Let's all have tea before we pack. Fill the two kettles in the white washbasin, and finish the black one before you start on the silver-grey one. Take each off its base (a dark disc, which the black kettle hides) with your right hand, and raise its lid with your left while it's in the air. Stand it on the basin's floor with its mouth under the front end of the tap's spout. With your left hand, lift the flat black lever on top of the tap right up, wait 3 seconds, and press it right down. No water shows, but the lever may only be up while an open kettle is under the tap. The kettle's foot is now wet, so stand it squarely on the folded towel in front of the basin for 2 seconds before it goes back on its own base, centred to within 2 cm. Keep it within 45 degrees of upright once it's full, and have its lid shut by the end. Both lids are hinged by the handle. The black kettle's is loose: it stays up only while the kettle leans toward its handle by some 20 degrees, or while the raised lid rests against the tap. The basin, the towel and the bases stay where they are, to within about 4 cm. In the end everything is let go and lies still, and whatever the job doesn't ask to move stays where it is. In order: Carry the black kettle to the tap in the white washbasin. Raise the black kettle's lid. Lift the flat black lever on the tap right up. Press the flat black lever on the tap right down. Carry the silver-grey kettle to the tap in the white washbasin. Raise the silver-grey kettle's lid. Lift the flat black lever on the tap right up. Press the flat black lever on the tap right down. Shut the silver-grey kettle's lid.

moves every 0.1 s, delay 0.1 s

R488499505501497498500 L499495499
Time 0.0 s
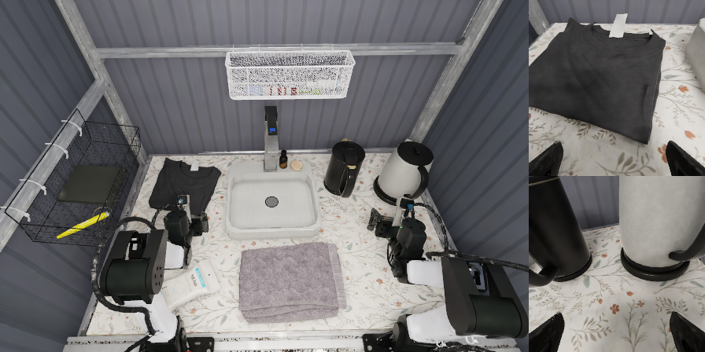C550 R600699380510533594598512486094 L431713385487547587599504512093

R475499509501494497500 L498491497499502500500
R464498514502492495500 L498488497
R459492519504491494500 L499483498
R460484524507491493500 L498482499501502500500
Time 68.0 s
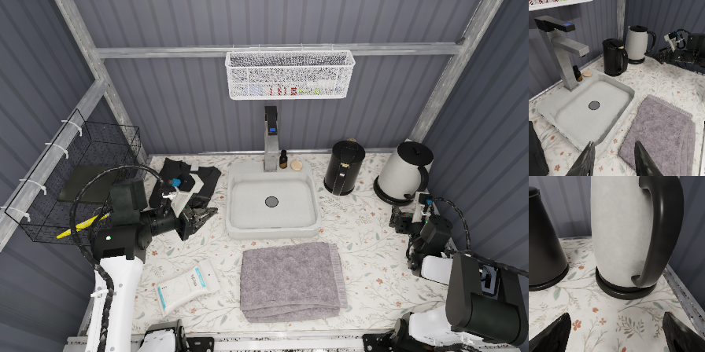C550 R615693381512527595599500487082 L467642347575535556560499420037

hold
R499503500
R499503499
R499503499
R499504499
R499503499
R500503499
R499503500
R499503499
R500503499
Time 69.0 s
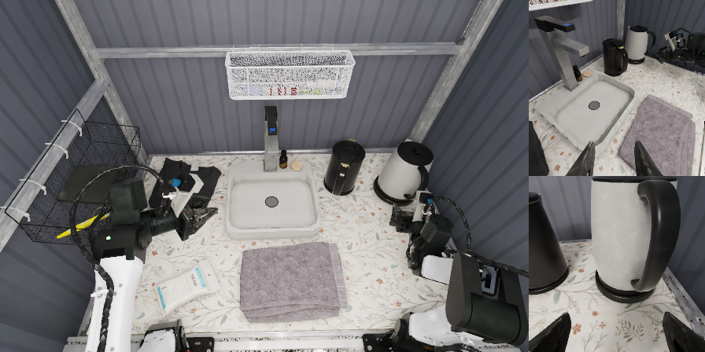C550 R615692382512526596599500487082 L467642347575535556560499420037

R500503500
R500503500
R499503500
R500502500
hold
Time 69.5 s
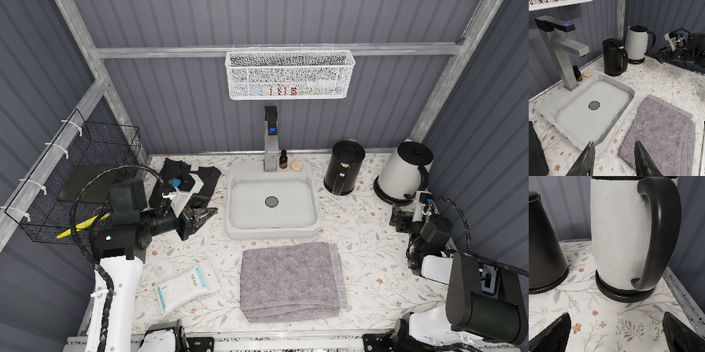C550 R615692382512527596599501487082 L467642347575535556560499420037

hold
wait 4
R511501504
R522503508
R530503517500501499500
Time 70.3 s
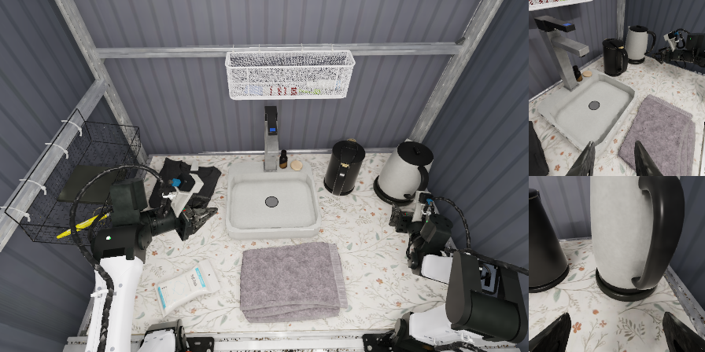C550 R617694382512528595599502487082 L467642347575535556560499420037

R532500523501502498500
R525496530503502498491
R522495531503503498491
R524494523503503498486
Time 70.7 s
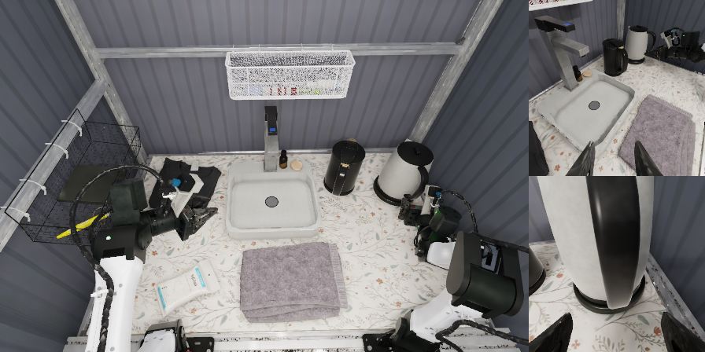C550 R626696390515530594599503483077 L467642347575535556560499420037

R529493515503503497491
R533494506502503498488
R533497503501501498492
R530498503500500498493
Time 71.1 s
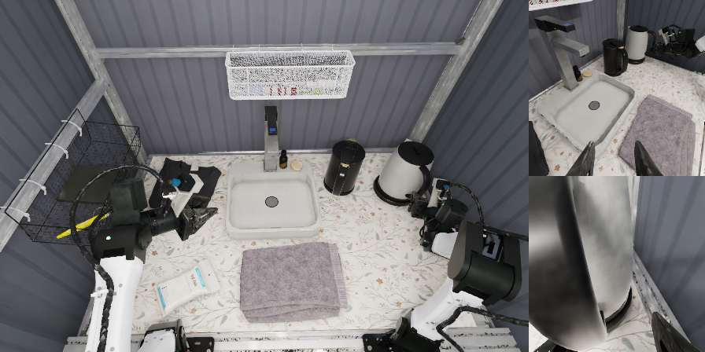C550 R635695395518528594598502480061 L467642347575535556560499420037

R529500504
R526501505500500498500
R524502505499501499500
R509500497499505499500
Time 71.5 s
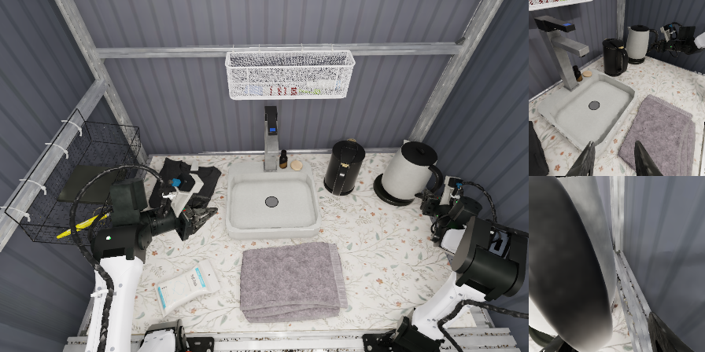C550 R645694397519527594598502479056 L467642347575535556560499420037

R497498489499510499500
R485495480499517499500
R479489474500523499500
R480478480503527499494
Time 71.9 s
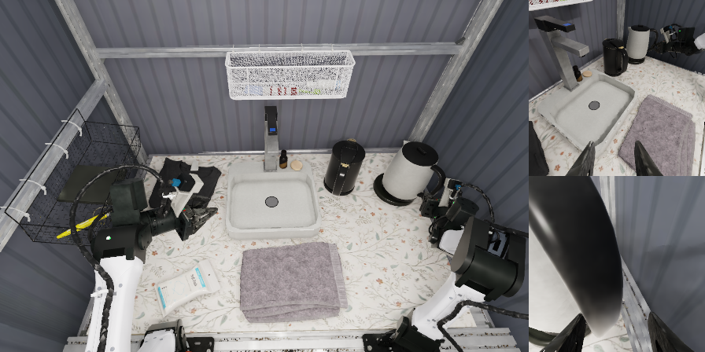C550 R643696395527530591596502471056 L467642347575535556560499420037

R489474485505530500494
R496478487504533502493
R498485484503535504500
R497484484503535504494
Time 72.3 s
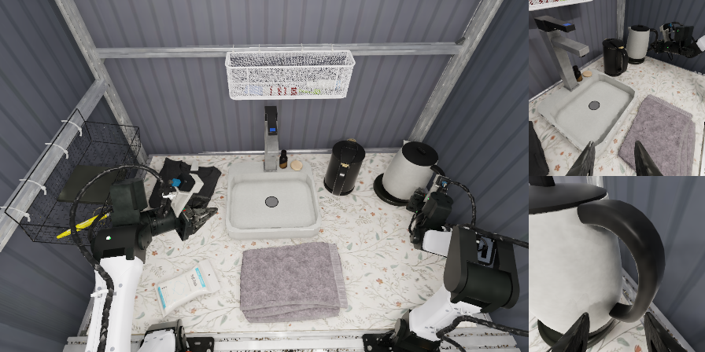C550 R634690394546528584587503451049 L467642347575535556560499420037

R498478485504535504500
R502476485505533503495
R503477483505530502500
R506485482503523501500
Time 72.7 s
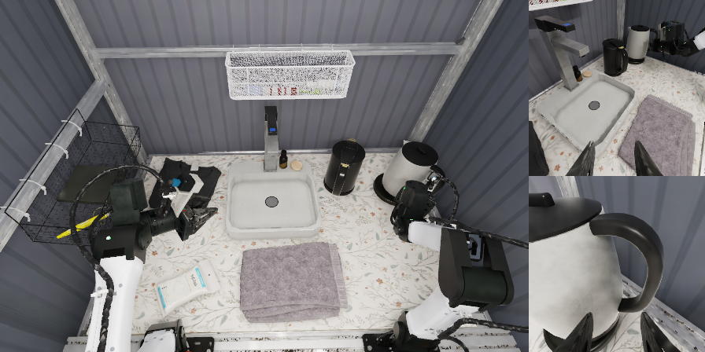C550 R629686394565529570571508430042 L467642347575535556560499420037

R507491483501516500500
R508494486501510499500
R506494490501507499500
R504492492501505499500
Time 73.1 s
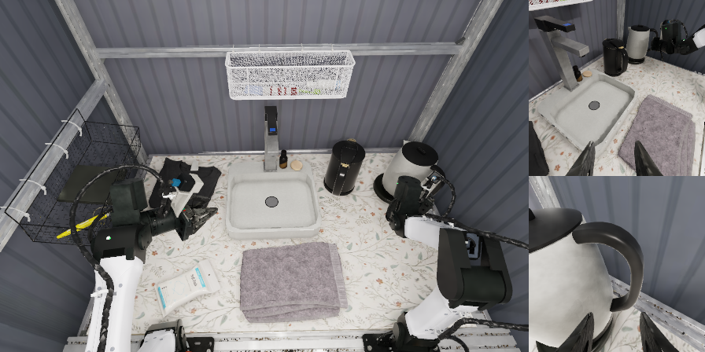C550 R630685391573529561562509422042 L467642347575535556560499420037

R503493493501504499500
R502492495501503499500
R501492497
R500495499
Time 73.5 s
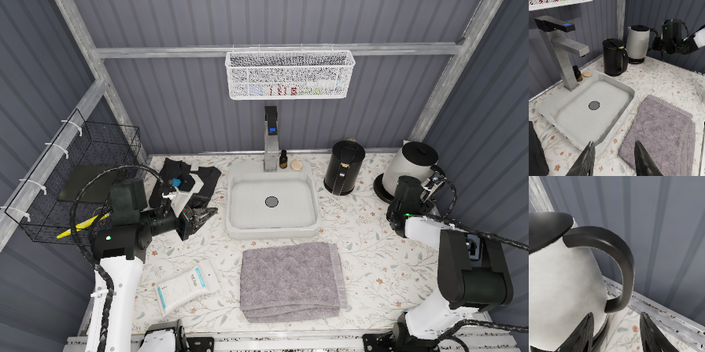C550 R631684390576528559559509420042 L467642347575535556560499420037

R499498500
hold
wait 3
R502501502501503500500
R505504503500508500500
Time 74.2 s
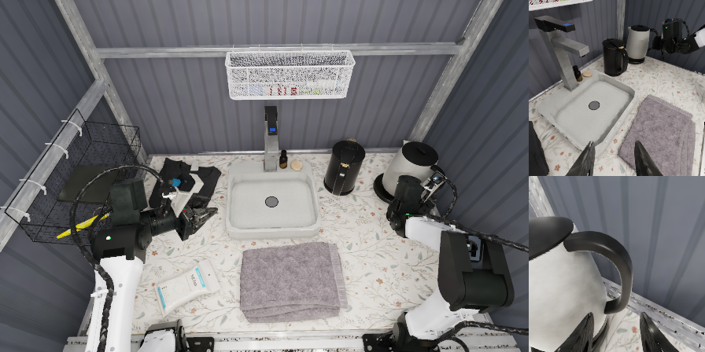C550 R631683389577528558558509419042 L467642347575535556560499420037

R509508505500514500500
R512517505498519500500
R519525505496518500500
R525528504495516500500
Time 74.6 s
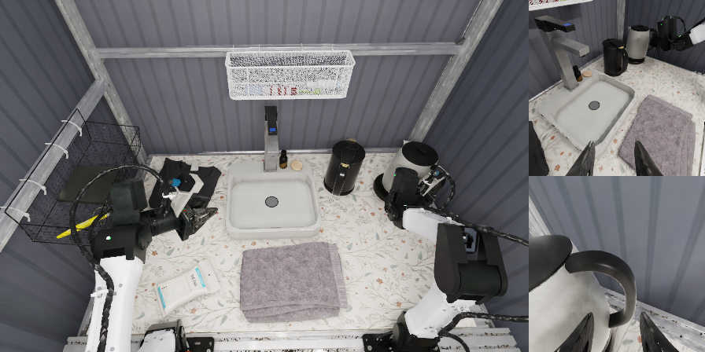C550 R633681393583525550548513413042 L467642347575535556560499420037

R532526504495511500500
R534524505496508500500
R528521502496505500500
R522519506497502500500
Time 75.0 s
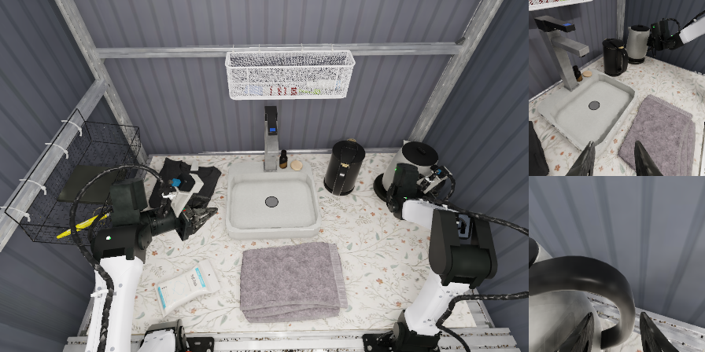C550 R641685395588526540538512408042 L467642347575535556560499420037

R518516509
R517515511
R513515508498498501500
R508514506497498501500
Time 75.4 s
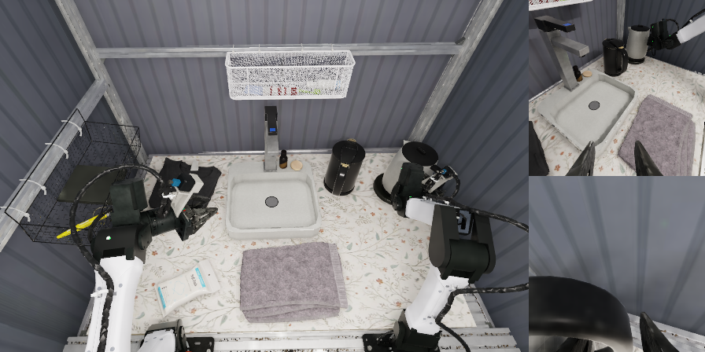C550 R646686397589526538536511407042 L467642347575535556560499420037

R503513505497497501500
R502513505497498500500
R502515503497498500500
R503515503497498500500
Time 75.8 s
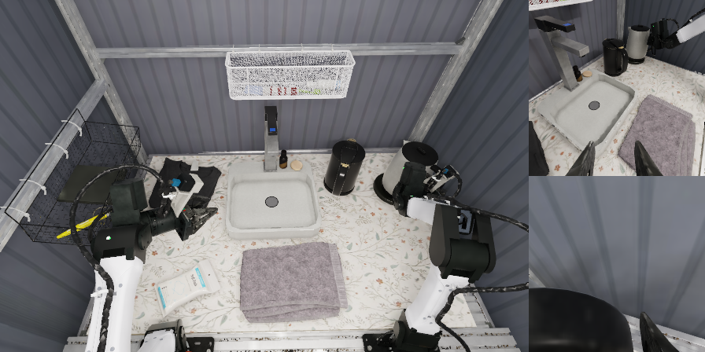C550 R647686397589526538536512408042 L467642347575535556560499420037

R502513502498498501460
R502508500499499501460
R501504500500499500482
R499503500500500500487
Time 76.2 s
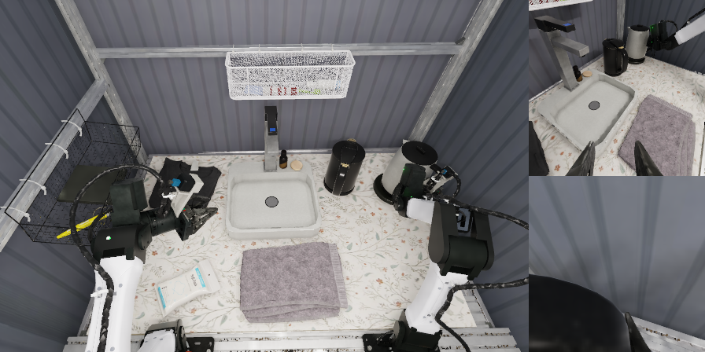C550 R648689398588527539538509408015 L467642347575535556560499420037

R499503499500500501487
R499503499500500501487
R500499500503500501490
R500494502506501501490
R501489503508501500490
R501484504511501500490
R501485504511501500490
R501485504511501500490
R501485504511501500490
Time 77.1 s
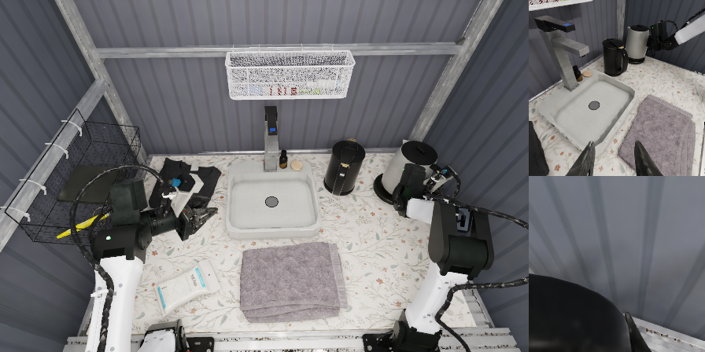C550 R648689398588526539538509408015 L467642347575535556560499420037

R501485504511501500490
R501485504511501500490
R501485504510501500490
R501485504510501500490
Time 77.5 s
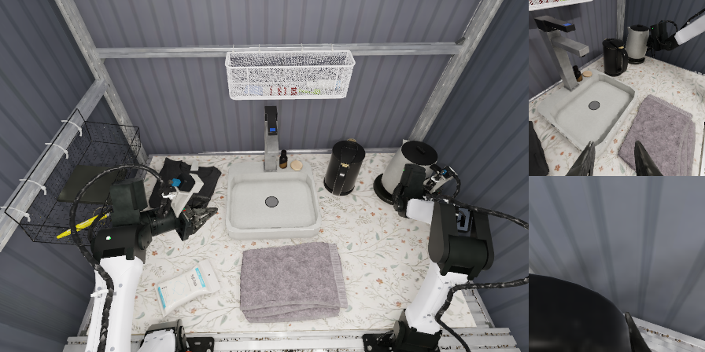C550 R648689398588526539538510408015 L467642347575535556560499420037

R501485503509501500490
R501485503508501500490
R501485502508502499490
R502485502507502499490
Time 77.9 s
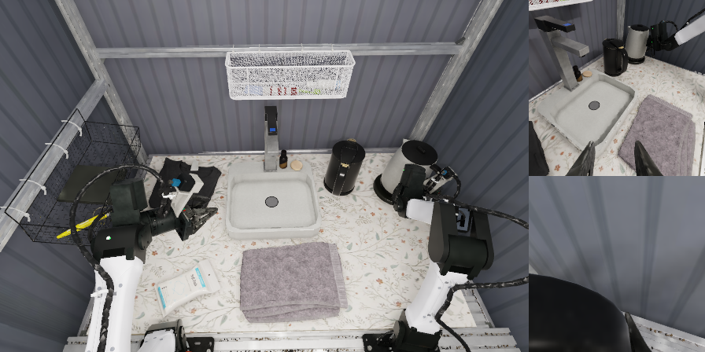C550 R647689399588526540538512408015 L467642347575535556560499420037

R502485501506502499490
R502487501504502499490
R501489500503501499490
R501489500503501499490
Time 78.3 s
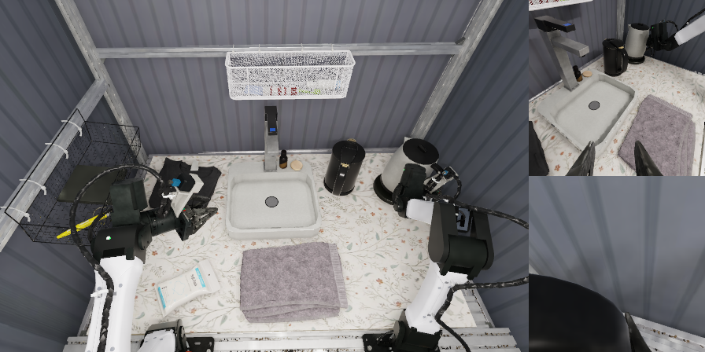C550 R647688399588525541538515409015 L467642347575535556560499420037

R501489500503501499490
R503476496502502498490
R504463491501503498490
R501450487500499498490
R498441485499496498490
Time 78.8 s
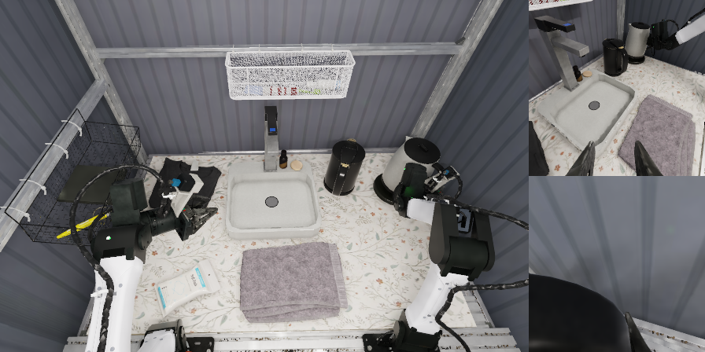C550 R648685398588525540537516408015 L467642347575535556560499420037

R496447486498494498490
R490466489495486497490
R484486492492478497490
R478504492487472497490
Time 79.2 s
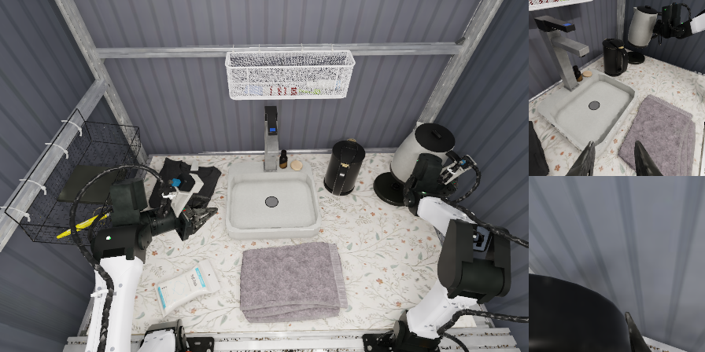C550 R647666393588519545541521411015 L467642347575535556560499420037

R474512493485469496490
R472510496487467495490
R470505497490466495490
R469501497492466495490
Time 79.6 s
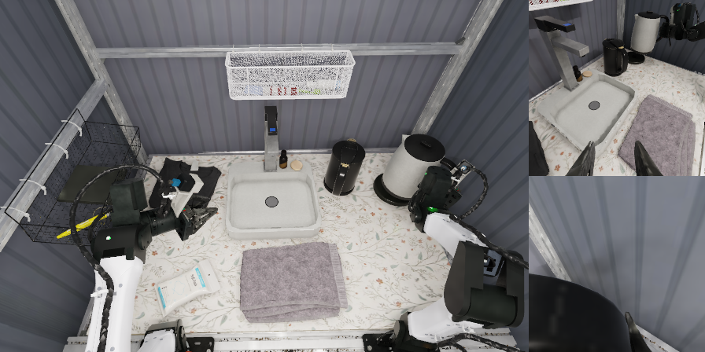C550 R642669388575523562561509421015 L467642347575535556560499420037

R468499497493466496490
R467500496493465496490
R465505494492465496490
R457511492491465496490
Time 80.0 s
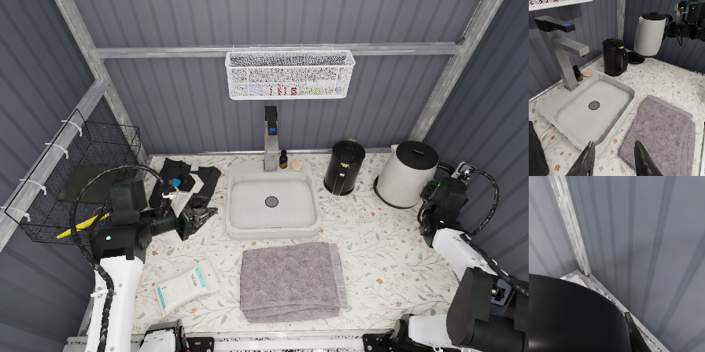C550 R637664384559522578579505439015 L467642347575535556560499420037

R449515492490464496490
R441518491490465497490
R438518491491467497490
R442519491492471498490
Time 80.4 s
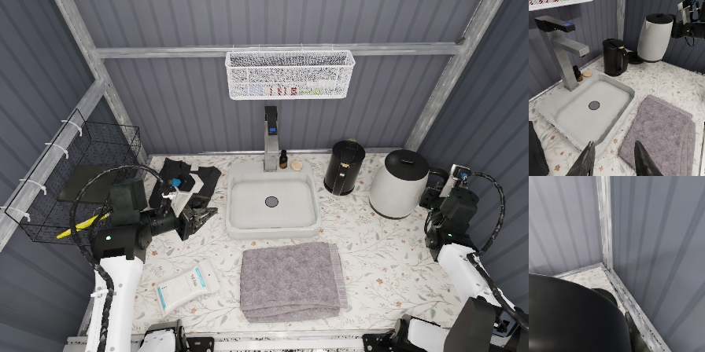C550 R628662380539521590592500460015 L467642347575535556560499420037

R441521491492474498490
R439524491492475498490
R438525489491476497490
R454525492491481498490
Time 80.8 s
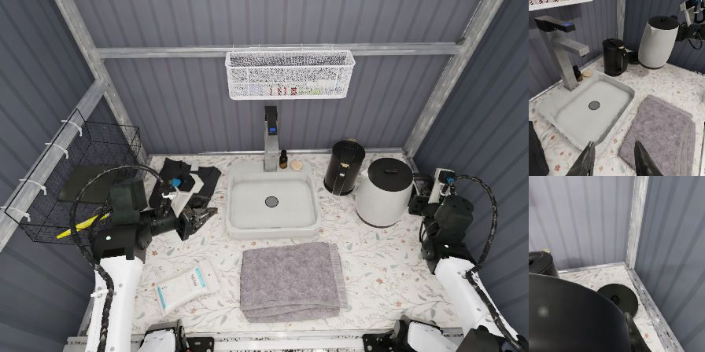C550 R613660377522519596598496478015 L467642347575535556560499420037

R456525491491482498490
R455525490491483498490
R447526487491481497490
R457526490491484497490
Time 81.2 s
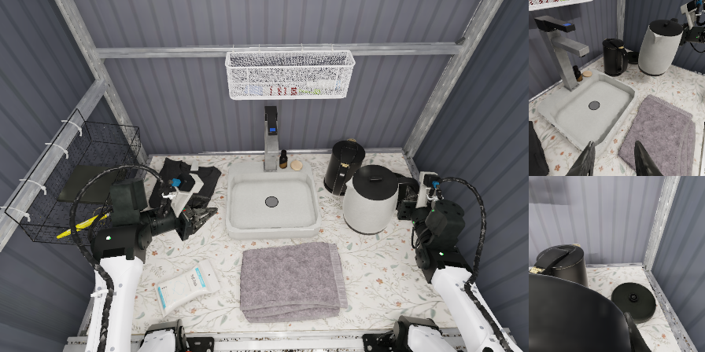C550 R601660374509518598599494492015 L467642347575535556560499420037

R460526489491485497490 L507501496
R460527489491486496490 L514501492
R452527486491484495490 L519501489501500500500
R460527489492485496490 L513503491
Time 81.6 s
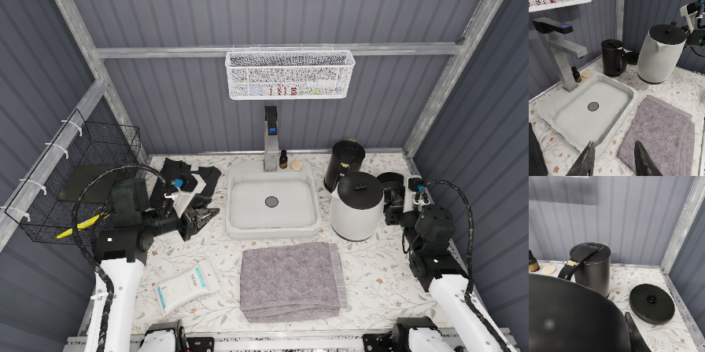C550 R590660371498518598600493504015 L470641346575535555559500419037

R463526489492486495490 L516505491500498499500
R462526489492486495490 L523507489499497498500
R454524487492485494490 L531508484499498498500
R461524489492486495490 L520503490500496498500
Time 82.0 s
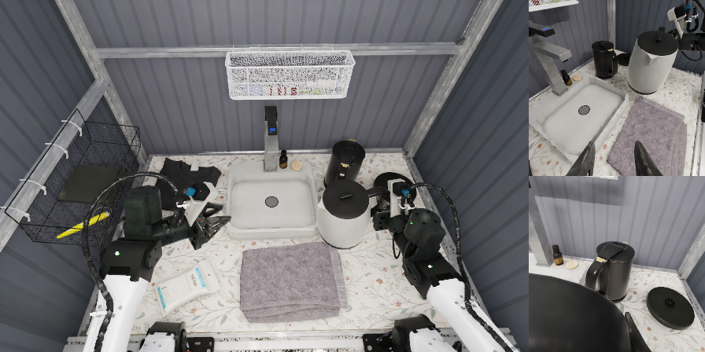C550 R578660369487518597598491515015 L478642340578534553556500417037

R463524488493486494490 L517501495501494498500
R463523488493486494490 L521504496500493498500
R456522486494485493490 L530506489500495498500
R463522488494486494490 L519503495501494498500
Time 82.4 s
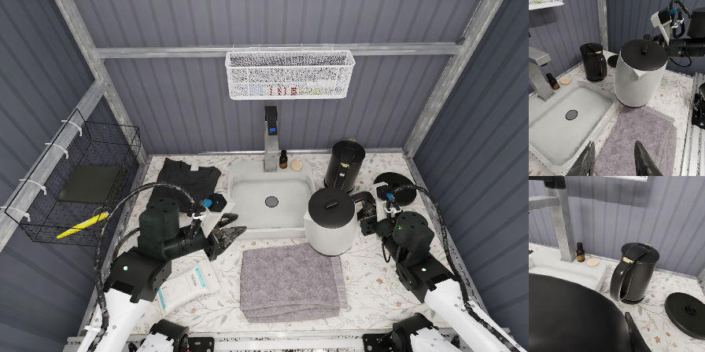C550 R567660366476519595596489526015 L487643334579534551554500416037

R463522489494487493490 L516500499502491498500
R464522490494488492490 L516500500502490498500
R463522490494487492490 L523501494502493497500
R463519490495486493490 L518501497502493497500
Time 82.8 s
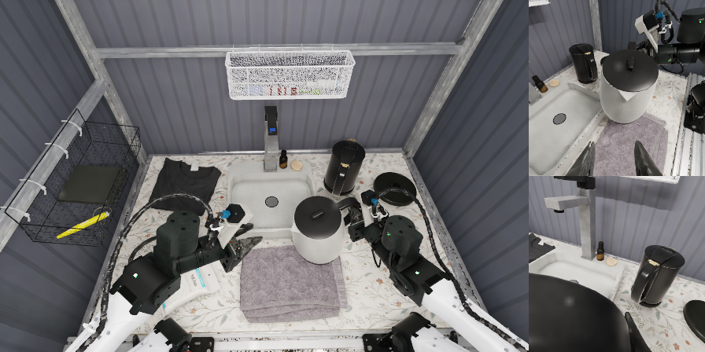C550 R556662362467521592592487536015 L496644328580533550553500415037

R475514494496490494490 L508499505502491497500
R477512495497491494490 L506498506503492497495
R478509496498492495490 L507499505502493497495
R478508496498491495490 L510501502502495498500
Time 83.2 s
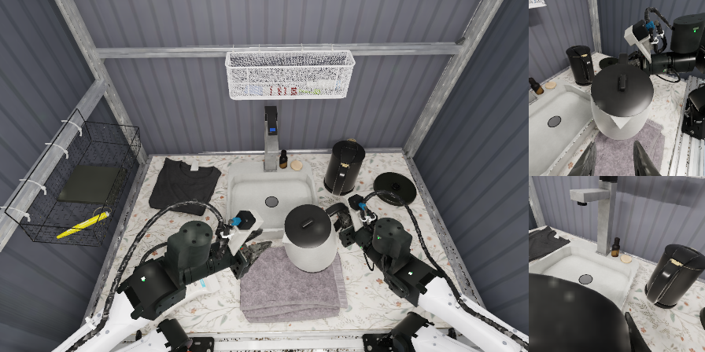C550 R550664360461524589589486543015 L500644326579532553556500417034

R479505497499492496490 L509501502501496498500
R480503497500492496490 L507501503501496498500
R480501497500492496490 L506501502501496498500
R480499497500492497490 L507500501502497498500
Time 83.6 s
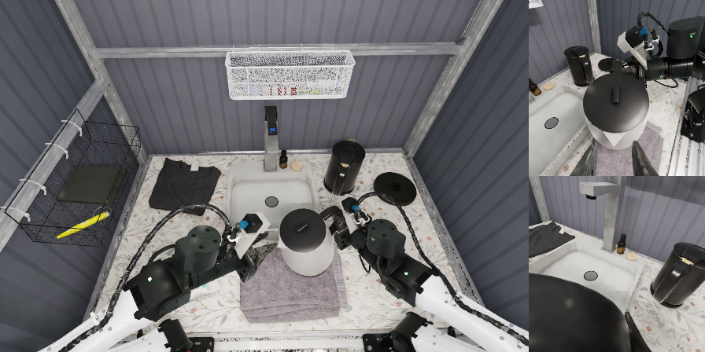C550 R547666359459526587588485546015 L503644325578532554556501417032

R480498498501491497490 L507500500502497498500
R482498499501492498490 L505501503501497498500
R485498499501493498490 L503501504501497498500
R486498499501494498490 L501501504501497498500
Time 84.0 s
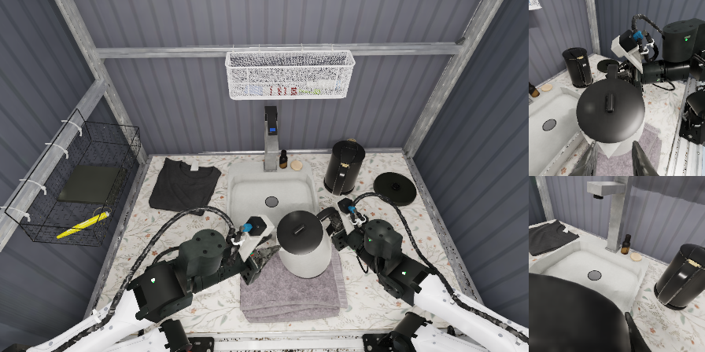C550 R545666358457526586586484548015 L505644324578531554556501417032

R487497499501494498490 L501501504501497498500
R487497499501494498490 L501502503501498498500
R488497500501494498490 L501502503
R490498500501495498490 L501501502
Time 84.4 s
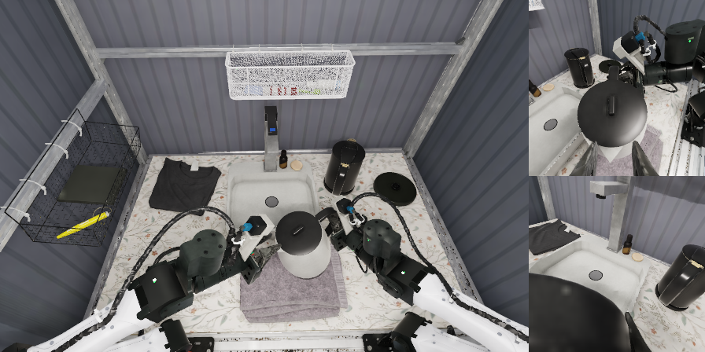C550 R544666358456527586586484549015 L505644324578531555558501418032

R492498499501495499490 L500498501
R494498498500496500490 L500497500
R496498498
R498498499
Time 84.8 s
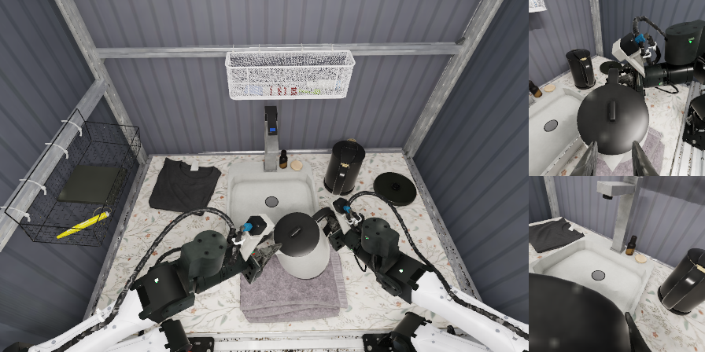C550 R542666358454527584584482552015 L506644325577529556559501419032

hold
hold
hold
hold
